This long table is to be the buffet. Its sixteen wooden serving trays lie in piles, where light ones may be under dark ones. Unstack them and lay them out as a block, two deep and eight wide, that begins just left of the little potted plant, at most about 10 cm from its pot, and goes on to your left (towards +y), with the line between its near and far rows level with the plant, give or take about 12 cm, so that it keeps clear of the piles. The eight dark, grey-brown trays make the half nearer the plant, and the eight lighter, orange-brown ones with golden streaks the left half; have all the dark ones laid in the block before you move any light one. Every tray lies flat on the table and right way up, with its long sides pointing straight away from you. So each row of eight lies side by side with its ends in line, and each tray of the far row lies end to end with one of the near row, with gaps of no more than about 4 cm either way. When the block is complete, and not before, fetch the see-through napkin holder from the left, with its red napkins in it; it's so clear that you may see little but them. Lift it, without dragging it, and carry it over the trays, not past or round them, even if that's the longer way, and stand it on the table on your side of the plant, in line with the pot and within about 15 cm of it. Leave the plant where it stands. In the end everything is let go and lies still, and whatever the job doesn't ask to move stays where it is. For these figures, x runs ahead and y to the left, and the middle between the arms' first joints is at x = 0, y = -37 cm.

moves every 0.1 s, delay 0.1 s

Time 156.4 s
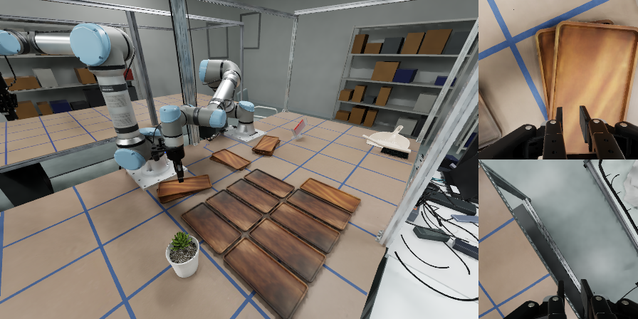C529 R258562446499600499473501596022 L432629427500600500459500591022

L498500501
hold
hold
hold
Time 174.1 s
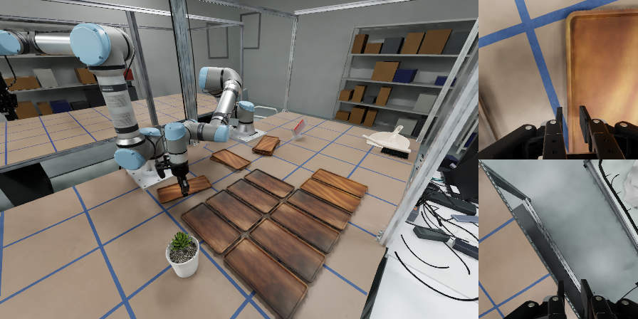C529 R258562446499600499473501596022 L437644420500600500450500587017

L501501500500500500488
L501499500500500500494
L501492501501500500494
L501486501501500500494
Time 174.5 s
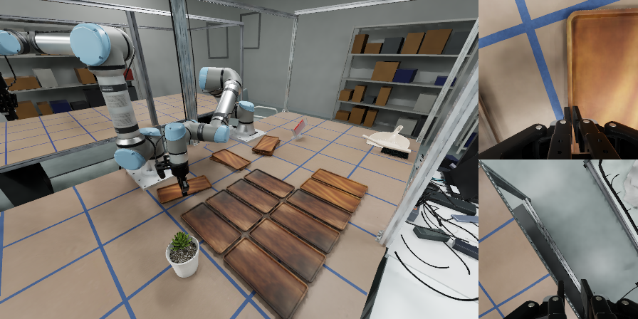C529 R258562446499600499473501596022 L437644420500600500450500587006

L501481501
L500475500
L500474499
L500479499
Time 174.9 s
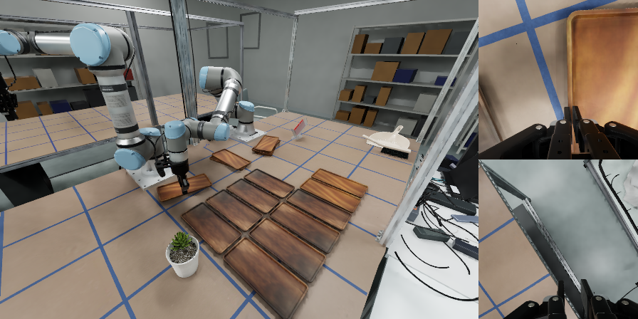C529 R258562446499600499473501596022 L437641421500600501450499587006

L500485499
L500490499
L500493499
L500495499
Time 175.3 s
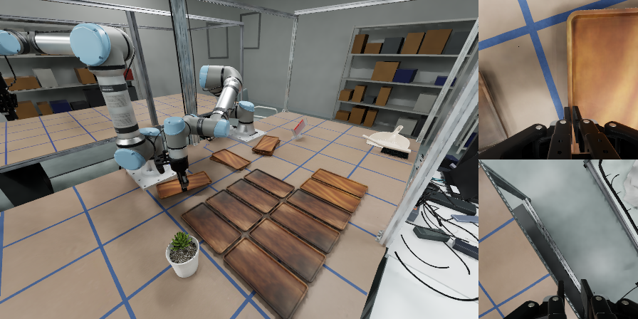C529 R258562446499600499473501596022 L437638421500600501450499587006

L500497499
hold
hold
hold
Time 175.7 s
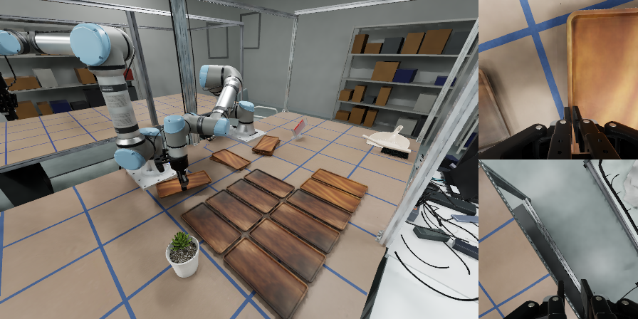C529 R258562446499600499473501596022 L437636420500600501450499587006

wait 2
L507501497500498500494
L529501490500493500494
L562501479500485500494
L604501468500476500494
L648501462500467500494
